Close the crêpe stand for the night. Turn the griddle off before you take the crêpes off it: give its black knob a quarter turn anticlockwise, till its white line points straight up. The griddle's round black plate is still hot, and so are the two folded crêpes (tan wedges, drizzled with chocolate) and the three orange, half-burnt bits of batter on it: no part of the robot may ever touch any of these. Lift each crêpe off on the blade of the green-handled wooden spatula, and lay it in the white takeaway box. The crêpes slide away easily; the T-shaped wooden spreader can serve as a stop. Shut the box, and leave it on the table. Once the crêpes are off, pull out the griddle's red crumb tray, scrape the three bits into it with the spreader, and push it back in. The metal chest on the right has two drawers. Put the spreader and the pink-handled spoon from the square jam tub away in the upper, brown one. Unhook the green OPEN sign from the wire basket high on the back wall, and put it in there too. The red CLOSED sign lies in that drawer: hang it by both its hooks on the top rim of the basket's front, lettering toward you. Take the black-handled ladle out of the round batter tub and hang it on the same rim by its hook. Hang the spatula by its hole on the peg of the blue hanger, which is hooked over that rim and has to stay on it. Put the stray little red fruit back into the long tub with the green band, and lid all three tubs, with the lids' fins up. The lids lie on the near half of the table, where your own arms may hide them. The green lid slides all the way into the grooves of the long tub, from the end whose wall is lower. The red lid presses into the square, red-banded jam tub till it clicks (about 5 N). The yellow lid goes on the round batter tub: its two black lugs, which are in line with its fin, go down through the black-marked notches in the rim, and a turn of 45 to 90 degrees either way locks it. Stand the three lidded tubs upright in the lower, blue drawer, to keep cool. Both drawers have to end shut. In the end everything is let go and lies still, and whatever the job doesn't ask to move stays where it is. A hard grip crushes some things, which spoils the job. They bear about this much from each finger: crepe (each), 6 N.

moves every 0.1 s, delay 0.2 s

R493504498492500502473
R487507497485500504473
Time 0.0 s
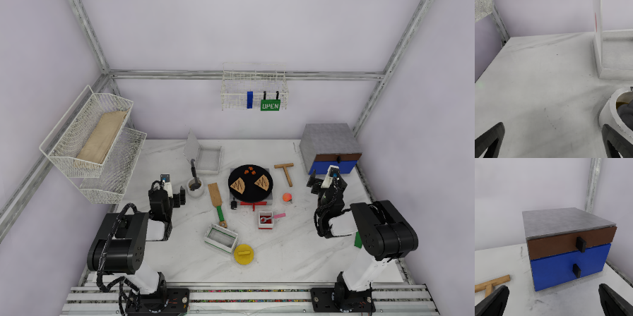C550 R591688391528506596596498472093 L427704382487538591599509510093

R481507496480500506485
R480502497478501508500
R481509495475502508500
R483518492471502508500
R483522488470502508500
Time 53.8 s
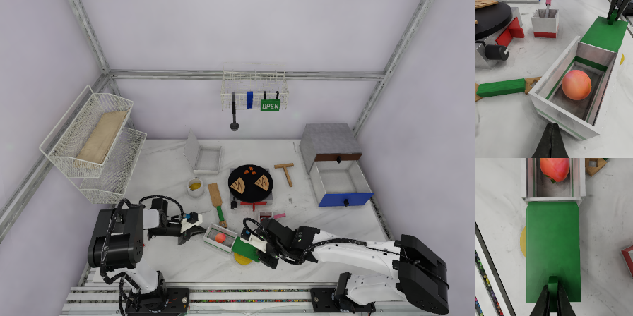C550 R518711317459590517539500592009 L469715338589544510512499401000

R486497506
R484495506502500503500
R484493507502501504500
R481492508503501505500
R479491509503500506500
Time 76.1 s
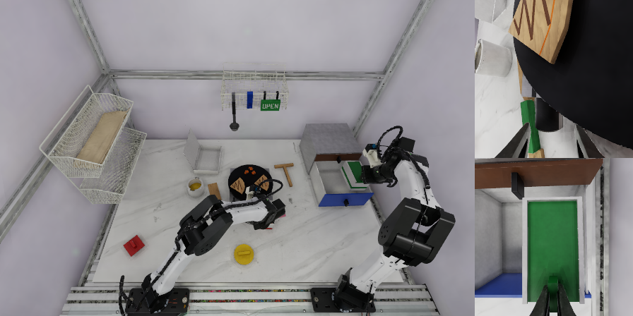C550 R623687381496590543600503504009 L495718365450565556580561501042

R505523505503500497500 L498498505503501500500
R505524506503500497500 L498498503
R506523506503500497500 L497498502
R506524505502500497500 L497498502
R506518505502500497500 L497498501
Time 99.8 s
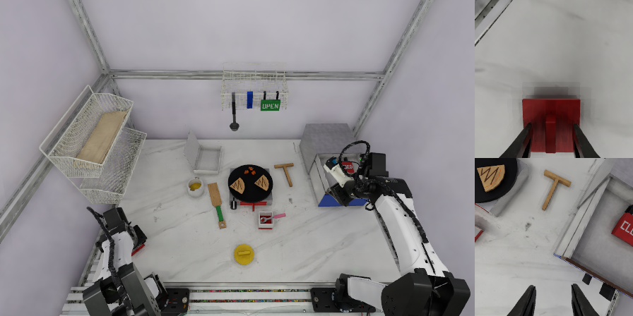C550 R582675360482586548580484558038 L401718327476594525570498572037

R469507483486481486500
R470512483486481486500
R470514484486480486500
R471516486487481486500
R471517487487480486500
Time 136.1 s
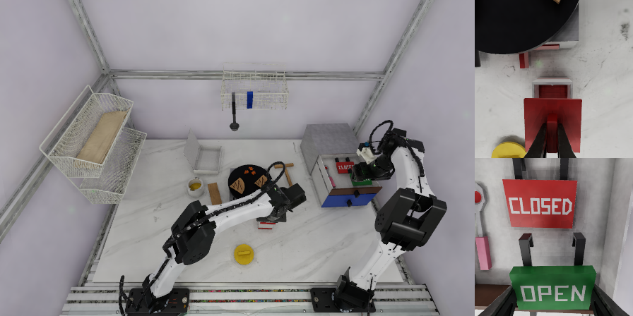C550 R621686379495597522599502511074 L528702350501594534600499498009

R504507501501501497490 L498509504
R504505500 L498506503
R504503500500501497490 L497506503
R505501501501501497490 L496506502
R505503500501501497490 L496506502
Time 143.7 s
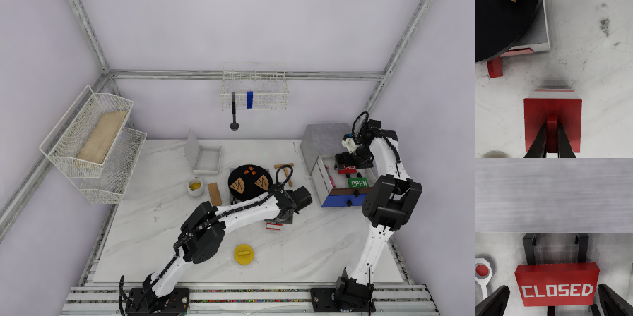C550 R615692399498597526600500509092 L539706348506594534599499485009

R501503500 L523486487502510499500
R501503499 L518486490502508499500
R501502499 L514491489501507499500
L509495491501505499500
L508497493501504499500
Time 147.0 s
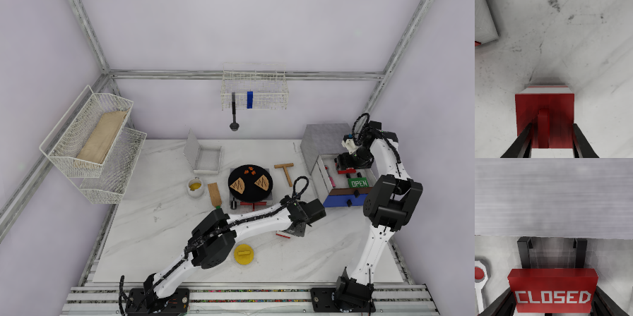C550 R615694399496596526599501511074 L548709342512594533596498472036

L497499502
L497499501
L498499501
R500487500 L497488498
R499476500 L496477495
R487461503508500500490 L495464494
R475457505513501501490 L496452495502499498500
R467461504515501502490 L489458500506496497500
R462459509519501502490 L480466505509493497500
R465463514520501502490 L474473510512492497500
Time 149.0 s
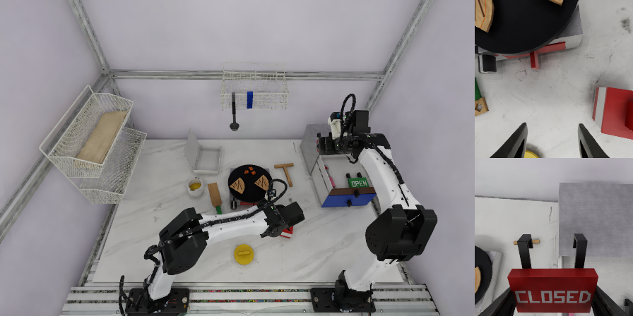C550 R583660403494573569599498510074 L521702346497584554599509490047

R467463526529506502490 L466484527523487492500
R467461527530506502490 L467485527523487492500
R467461527530507502490 L466486527523487492500
R467460526530507503490 L466487526523487492500
R468457526530507503490 L466488526523487492500
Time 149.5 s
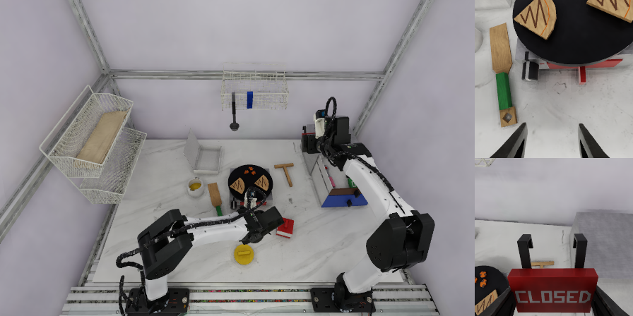C550 R567655407494555583599496510074 L504705351489573567599511504047

R468457525529507504490 L466488525523487493500
R469458525528507504490 L467490524522488493500
R468465526525507504490 L467492522522488493500
R467472527522507504490 L472495519520491494500
R467475528520507503490 L477497516518492494500
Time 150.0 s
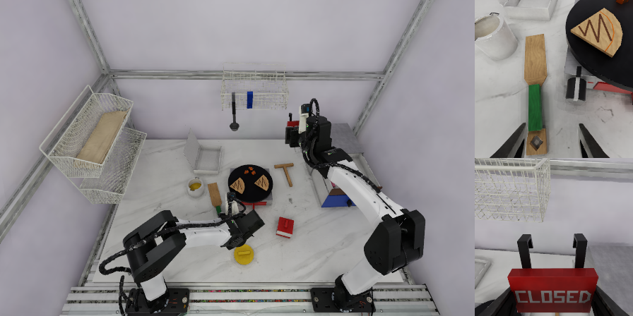C550 R551643412494530595600495508074 L487710356480561577598507520047

R478474523517506503490 L489491514515495494500
R482466521517506504490 L498485513513497494500
R485464518516506504490 L503483512510498495500
R482466519516505504490 L502485509508498496500
R484477515513504503490 L500486507507497498500
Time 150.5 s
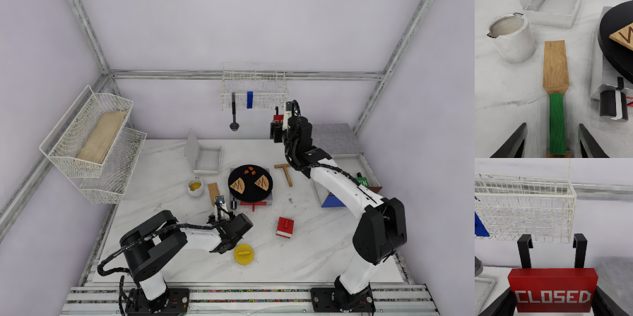C550 R541639418496519598600495505074 L481713358479554581597502524047

R486484514510503502490 L499487506507497498500
R489485514508504502490 L499489505505498498500
R489483514509504502490 L500491504504499498500
R489484513508503502490 L500494502
R489488512507503502490 L500498501
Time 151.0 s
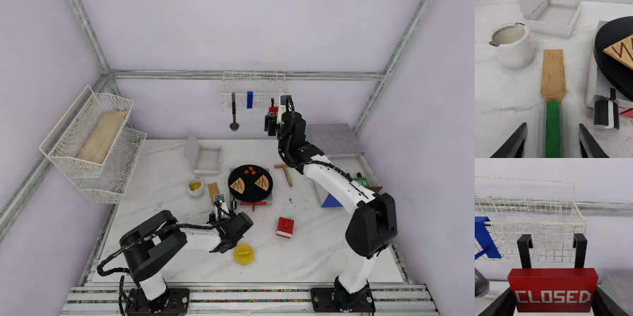C550 R536633421497512599600495503074 L481710360478550584597498526047

R490489512507503502490
R490490512506503502490 L500502499
R490492511506503502490
R493493510506503502490
R495496508505503502490
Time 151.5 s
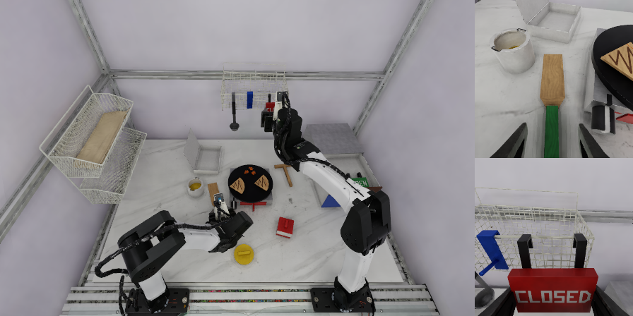C550 R533631422497510600600496503074 L481709360478549584596498526047

R496497508505502502490
R496497508505502502490
R496497508504502502490
R496497508504502502490
R496496507504502502490
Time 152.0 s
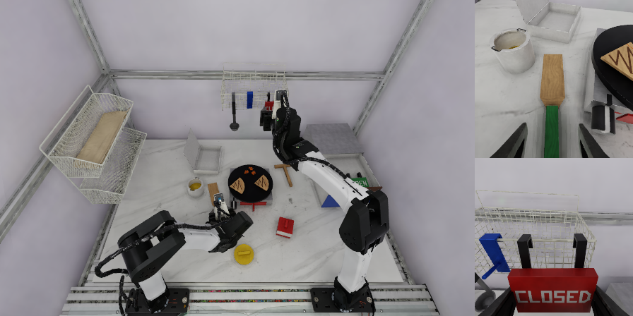C550 R533631422498509600600496502074 L481709360478549584596498526047

R497494504504501502490
R499491502504501502490
R501491500504501501490
R501493500
hold
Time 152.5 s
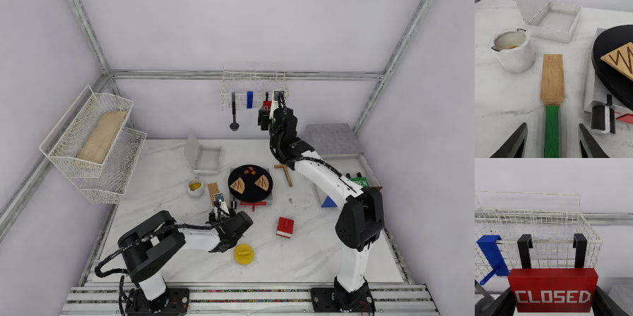C550 R531630424500506600600497501074 L481709360478549584596498526047

hold
R499503500
R500503500
R499503500
R500503500
R500503500
R500503500
R500503500
R500503500
R499503512496499500490 L499508503
R499503522495499500490 L498514506500499500500
R500503521495499500490 L499514507
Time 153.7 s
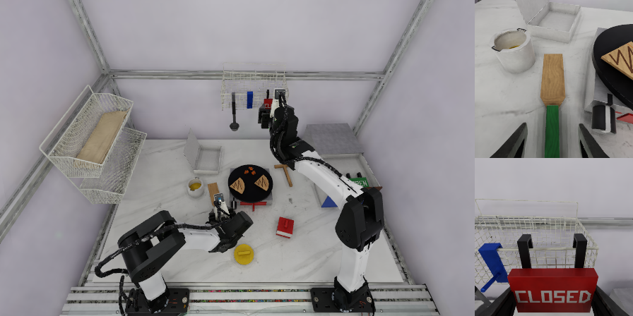C550 R531628426500505600600497500074 L481710360478549584596498526047

R502511518495499500490 L499516509
R505516514495499500490 L500515511
R504513514496499501490 L500515511
R503511512497499501490 L501514510
R503505508 L503510510
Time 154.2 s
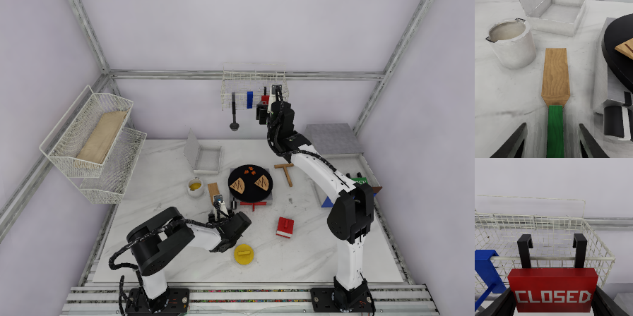C550 R530631431499508600600495501074 L479716362476550583596500528047

R503501505 L503508509
R504499503 L502508509
R504498503 L502508508
R505499503 L502508508
R505499503 L502507506
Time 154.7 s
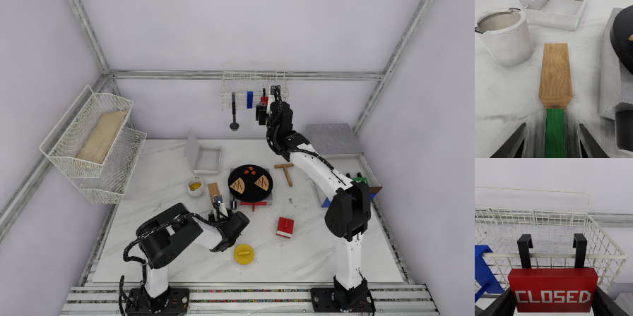C550 R530633432499510600600495502074 L479720365476550584596499527047

R504499503 L502504505
R502501502 L501502504
L501501503
R499503500 L501502503
R499503500 L501502503
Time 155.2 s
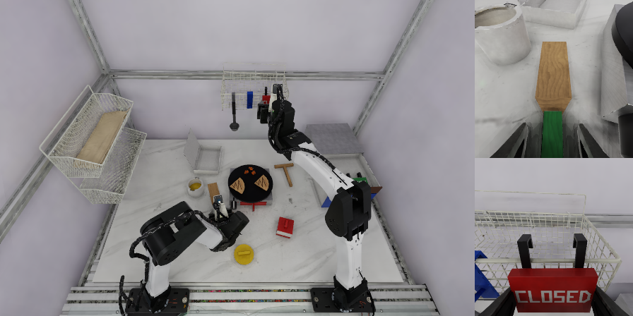C550 R531632433499509600600497502074 L479721366477549584596499527047

R499503500 L501502502
R499503500 L500502502
R499503500
R499502500
R499502500
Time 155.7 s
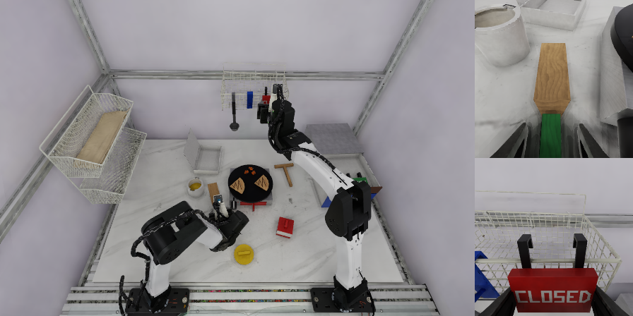C550 R531632433499509600600497502074 L479721366477549584596498527047

R499502500 L500502499
R499502500 L500502499
R499502500
R499502500 L500502499
R499502500
R499502500
R499506500 L500501499499500501460
R499511499 L500501499499500501460
R500516499 L501501499499500500472
R500520498 L502501499499500499484
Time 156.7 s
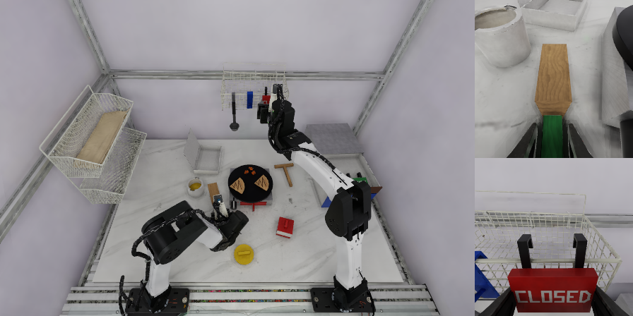C550 R531632433499509600600497502074 L479721366476548584596499528017

R500519498 L502501499499500499484
R502514499 L501501499499500500483
R504509499
R504509499
R504509499 L500489499
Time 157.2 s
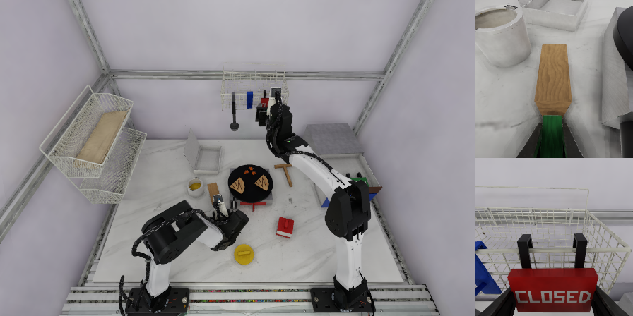C550 R530635433499508600600498502074 L479721367476549584596498528018

R504509499 L500477499
R504508499 L498463498499503500490
R504506499 L497451499500506500490
R504504499 L497443502503507499490
R504503499 L493441504504510501490
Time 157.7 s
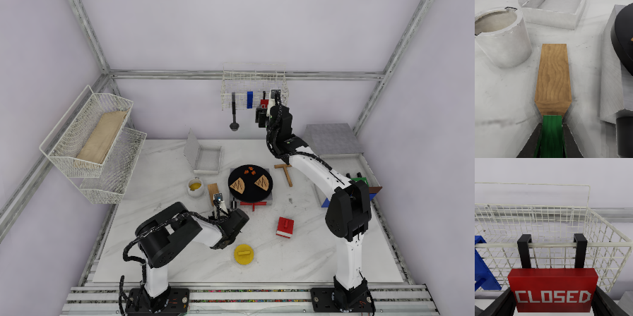C550 R530636433498508600600498502074 L479716365479553582597500525017

R504502500 L489444503503513502490
R504502500 L488445503503515503490
R504502500 L487446502503519504490
R504502500 L488447503503522504490
R504502500 L490457502503520504490
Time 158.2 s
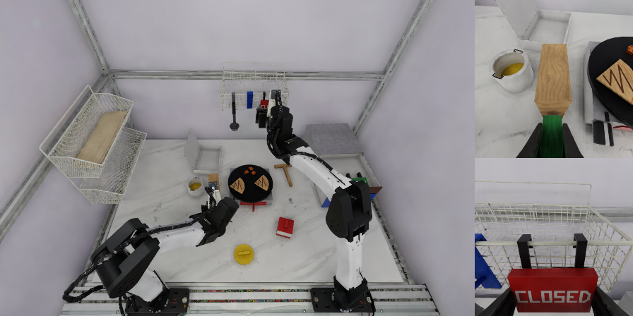C550 R530637433497509600600498503074 L476697366493554584599498510018

R503502500 L489458502503523504490
R503502500 L489457503502526504490
R503502500 L486452505504529503490
R502502500 L488446506506532501490
R502502500 L492447506507534501490
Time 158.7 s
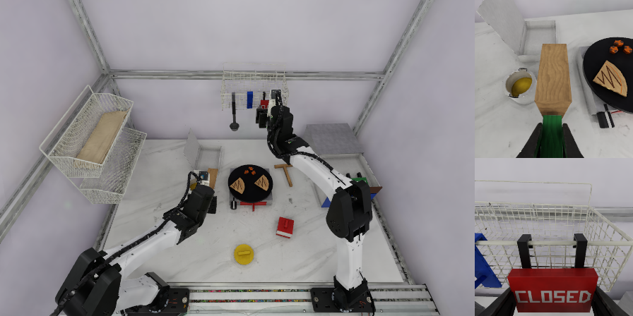C550 R530637433496509600600497504074 L467687366511560579599500486018

R502502500 L494451505508536501490
R502502500 L496457503508537501490
R502502500 L497461502509538501490
R502502500 L499470502509538501490
R502502500 L499478502509538501490
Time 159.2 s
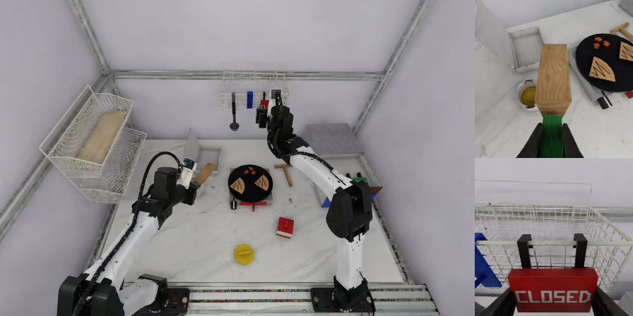C550 R530637433496509600600497504074 L458677368538563568589496455018

R502502500 L500487501510537502490
R502502500 L500492501511537502490
R501502500 L502500500512536502490
L503504501512533501490
L504503500512527501490
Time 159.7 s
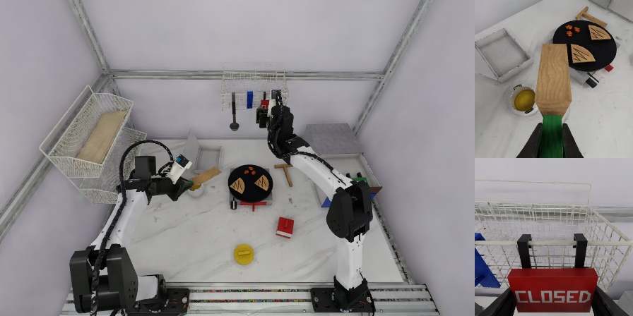C550 R530637433497509600600497503074 L454680369562564546565491425017

L504500501513522501490
R499501500 L503496502513517501490
R499502500 L502495504513513501490
R498502500 L501495505511511500490
R498501500 L500495506511509500490
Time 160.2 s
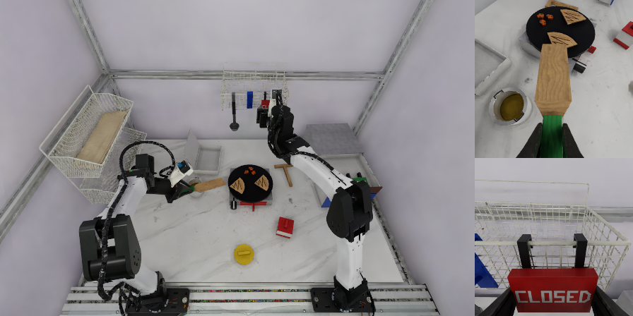C550 R531637433498509600600497503074 L455687367571563530545491411018

L500495508510508500490
R499501500 L500495507510507500490
R499502500 L500494508510507500490
L500492507510506500490
R499501500 L499489508510504500490
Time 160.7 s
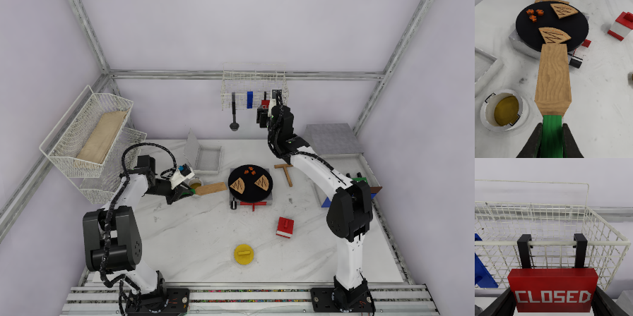C550 R531637433498509600600497503074 L455691367574563525538491408018

L499487507510503500490
L499487508509503500490
L499487508509502500490
L499487508509502499490
L500489506507502499490
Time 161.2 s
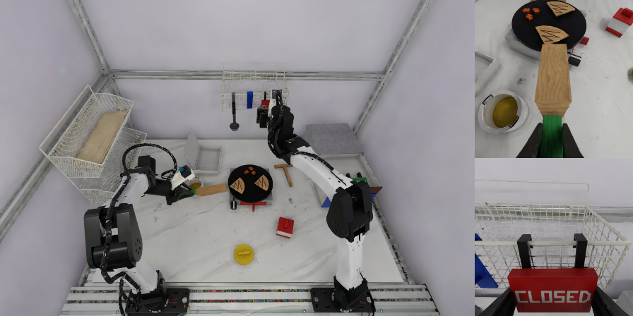C550 R531637433498509600600497503074 L455690367574563524536494407018

L500491505506501500490
L500493504505501500490
L500496502503500500490
L500497501
L500497500
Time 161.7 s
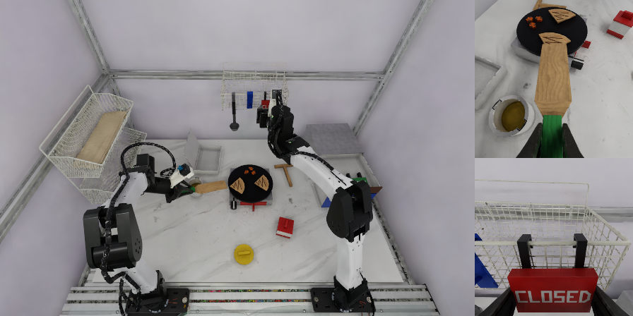C550 R531637433498509600600497503074 L455689369575561526534498406018

L500498499
hold
hold
hold
hold
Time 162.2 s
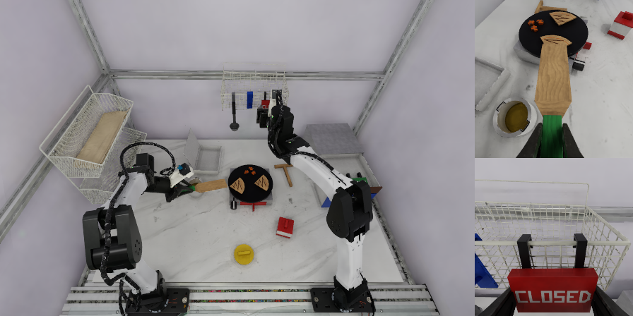C550 R531637433498509600600497503074 L455688369575560527534500406018

L500502499
L500502499
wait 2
R499501500500500500517
R499501500500500500517
R499499500501500500513
R497482502507499502500
R497474502509499503500
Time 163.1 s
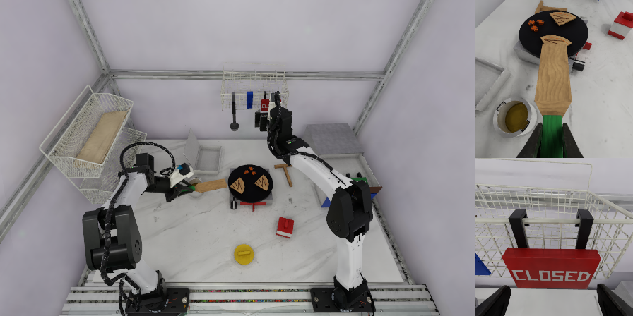C550 R531644432499518598600494502089 L455688369575560527535500406018

R497474502509499503500
R497474491509499503500
R497475479508499503500
R498478465507499503500
R500474454506500502500
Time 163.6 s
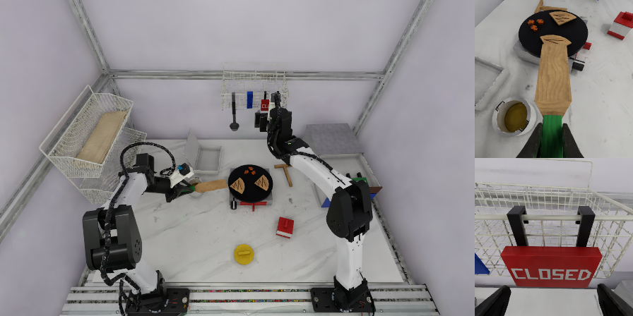C550 R532643432499516599600495501090 L455688369575560527535499406018

R502472455506499504500
R507476461506498505500
R513494472503498504500
R515511480499498504500
R515520485497498504500
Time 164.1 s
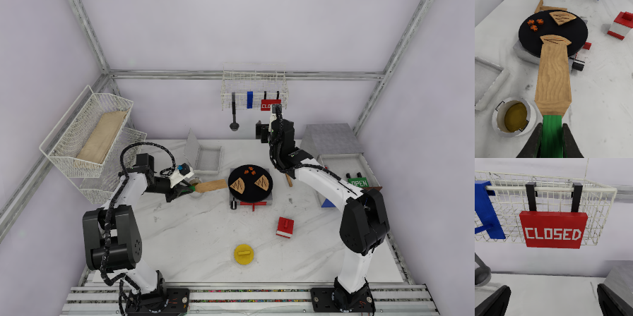C550 R533646418498518598600494503090 L455688369575560527535499406018

R516521486497497504500
R515517485497496505460
R513512485498496505460
R512510486499496506469
R512512486499495505489
